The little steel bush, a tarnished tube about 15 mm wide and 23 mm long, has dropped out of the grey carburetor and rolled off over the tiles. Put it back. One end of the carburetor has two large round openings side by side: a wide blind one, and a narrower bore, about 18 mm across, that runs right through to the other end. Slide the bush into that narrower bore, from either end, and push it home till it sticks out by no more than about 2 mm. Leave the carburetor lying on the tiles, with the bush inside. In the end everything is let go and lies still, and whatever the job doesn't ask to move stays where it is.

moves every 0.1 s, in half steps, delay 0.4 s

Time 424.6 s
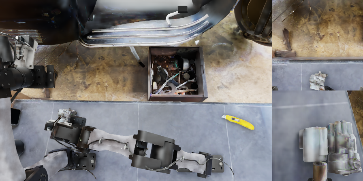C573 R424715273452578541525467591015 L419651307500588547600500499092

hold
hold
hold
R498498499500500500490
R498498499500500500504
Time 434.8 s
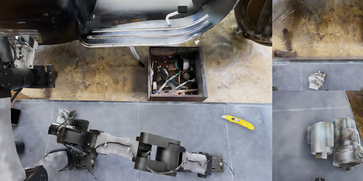C573 R425714271443571541526468591000 L419651307500588547600500499092

R502504501
R500504500
R500504500
R500504500
R498512506
R497516509
R496522511
R494524511
R486526508
R481530506
R479532505
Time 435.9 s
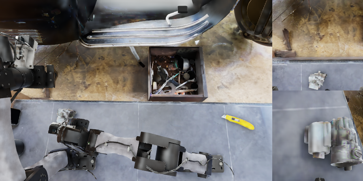C573 R426714272444571542527467591000 L419651307500588547600500499092

R487532501
R492530499
R492526497
R492526497
R492526497
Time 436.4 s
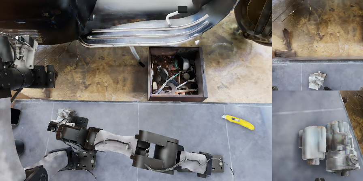C573 R424715274444571543528467590000 L419651307500588547600500499092

R492526497
R495524496
R495514496
R492502497
R494494498
R494496498
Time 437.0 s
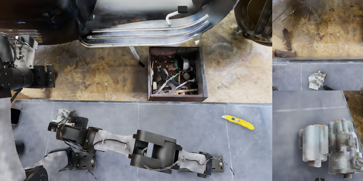C573 R424717274445572543527467590000 L419651307500588547600500499092

hold
hold
hold
hold
hold
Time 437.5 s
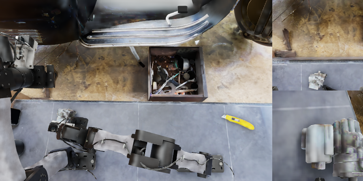C573 R423718274444571542526467591000 L419651307500588547600500499092

R494502500
R489502502
R487504500
R494508500
R498510499
R499512497
R499512497498500493500
R501512498498500493500
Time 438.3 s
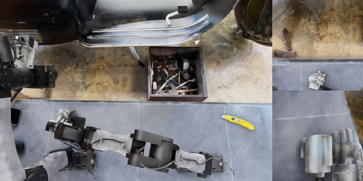C573 R420717274442570542527467591000 L419651307500588547600500499092

R501512498498500493500
R505510498498500493500
R508510496498500493500
R510510497498500493500
R510510497498500493500
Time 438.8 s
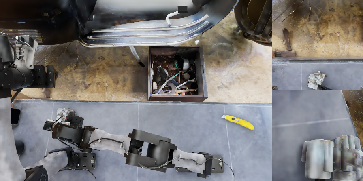C573 R418717275442570542527467591000 L419651307500588547600500499092

R510510497
R510510497
R508510496
R505508498
R503506497
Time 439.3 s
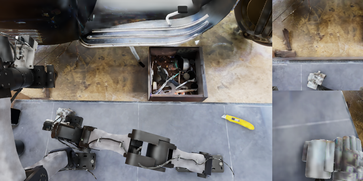C573 R418717275442570542527467591000 L419651307500588547600500499092

hold
hold
hold
hold
R517496494
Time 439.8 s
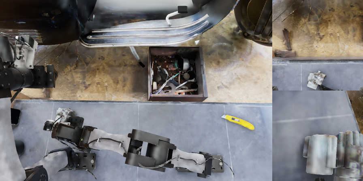C573 R419719275444572542526467591000 L419651307500588547600500499092

R534492489
R557476483
R569446481
R573420480500500504540
R564394483501500509540
R538402489502500511540
R522426493503500510521
R514462497502500505514
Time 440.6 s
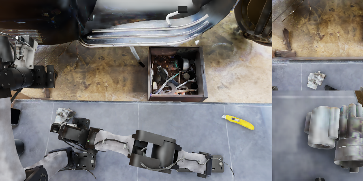C573 R427720273447574541524467591007 L419651307500588547600500499092

R518486496
R517486495
R516486497
R511480498
R504474500
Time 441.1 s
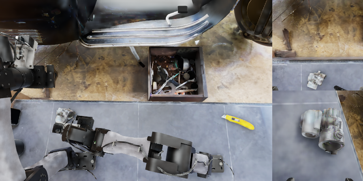C573 R432709272444572542526467591059 L419651307500588547600500499092

R499476502
R497486501
hold
R500506500
R500506500
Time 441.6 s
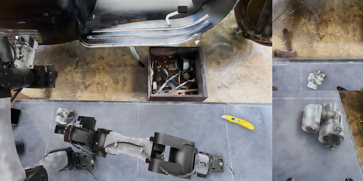C573 R434708271444572541525467591059 L419651307500588547600500499092

R500506500
R500506500
R500506500
R500506500
R500506500
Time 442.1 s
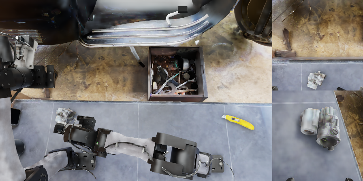C573 R434706271444571542526467591059 L419651307500588547600500499092

R500506500
R500506500
R500504500
R500506500
R500504500
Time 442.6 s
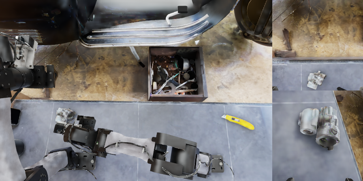C573 R434706271444571542526467591059 L419651307500588547600500499092

R500504500
R500504500
R500504500
R500504500
R500504500
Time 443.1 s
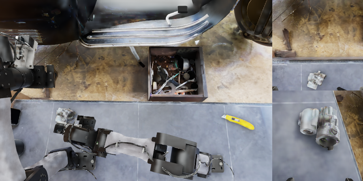C573 R434706271444571542526467591059 L419651307500588547600500499092

R500504500
R500504500
done
